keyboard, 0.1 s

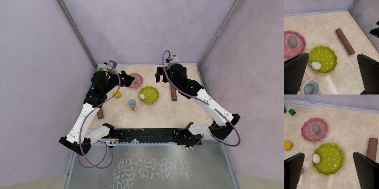R 116 583 485, -31 32 89, 95 12 29, 86. L -109 562 449, 58 15 80, 79 -36 -50, 86. Camera 965, -3 87 49, 100 3 0

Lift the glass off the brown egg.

L> d2 f21 w19 k3 q1 j3
